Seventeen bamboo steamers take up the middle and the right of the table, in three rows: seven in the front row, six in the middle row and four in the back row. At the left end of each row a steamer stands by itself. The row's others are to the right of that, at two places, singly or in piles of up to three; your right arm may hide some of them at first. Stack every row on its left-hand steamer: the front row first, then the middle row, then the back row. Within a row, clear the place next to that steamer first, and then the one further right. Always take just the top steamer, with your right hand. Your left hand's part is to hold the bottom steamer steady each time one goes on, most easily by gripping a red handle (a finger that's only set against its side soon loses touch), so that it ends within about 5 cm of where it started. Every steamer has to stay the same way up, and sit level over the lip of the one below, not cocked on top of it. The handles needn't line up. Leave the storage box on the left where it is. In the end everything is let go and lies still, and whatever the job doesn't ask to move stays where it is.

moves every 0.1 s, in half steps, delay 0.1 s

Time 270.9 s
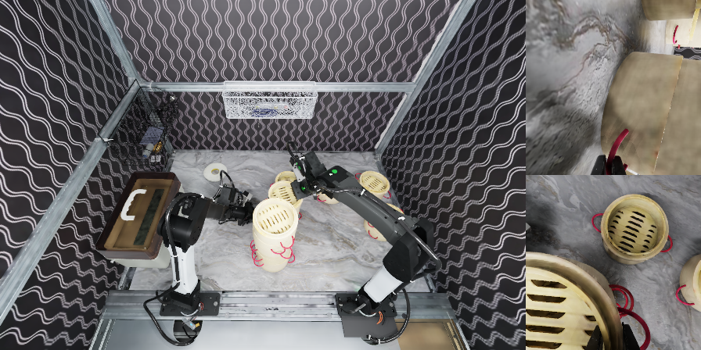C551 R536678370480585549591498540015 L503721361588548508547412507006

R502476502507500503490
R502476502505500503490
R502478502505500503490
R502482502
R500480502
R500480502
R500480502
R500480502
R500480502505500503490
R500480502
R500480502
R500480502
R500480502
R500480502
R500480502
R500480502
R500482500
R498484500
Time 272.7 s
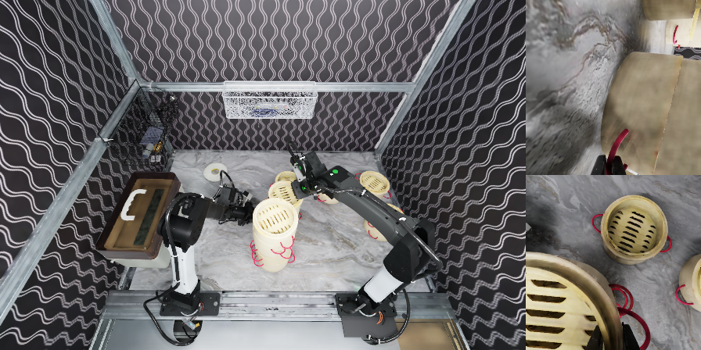C551 R536677370480585549591498540015 L503721361588548508547412507006

R498488500
R498492502
R498494502
R496494503
R496494503
R496494503
R498494502
R498494502
R498496502
R498496502
R498496502
R496500501
R494502501500498500490
R494508501
R494510501498500498490
R494514503
R494516503
R494520503495500497490
R494524503495500497490
R494526503493500495490
R494530503493500495490
R495532505493500495490
R495536505493500495490
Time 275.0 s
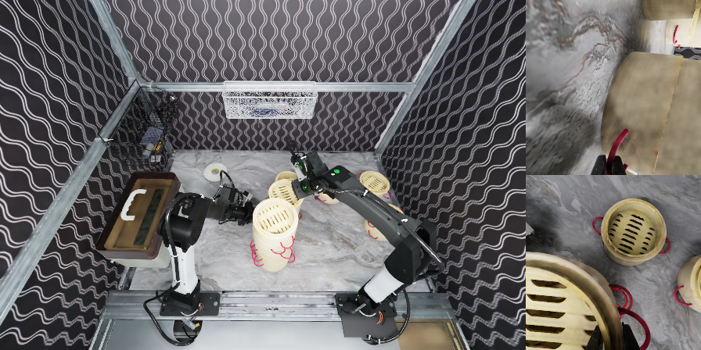C551 R536676370480584550591498540015 L503721361588548508547412507006

R494534503493500495490
R494534503493500495490
R494532503493500495490
R496532503493500495490
R496532503493500495490
R496530503493500495490
R494530503493500495490
R496530503493500495490
R496530503493500495490
R496528503493500495490
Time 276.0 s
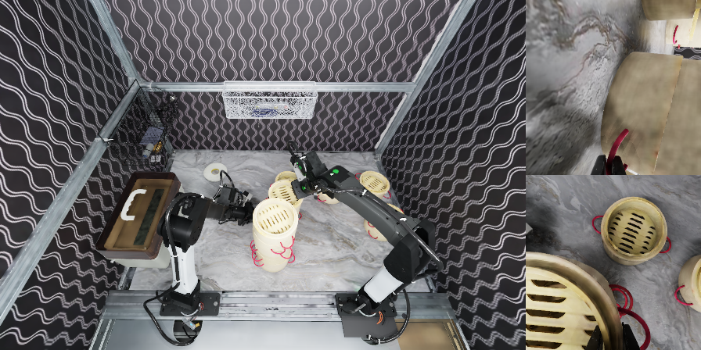C551 R536677370480585549591498540015 L503721361588548508547412507006

R496528503493500495490
R496528503493500495490
R496528503493500495490
R496528503493500495490
R496524501495500497490
R498514500
R500504498
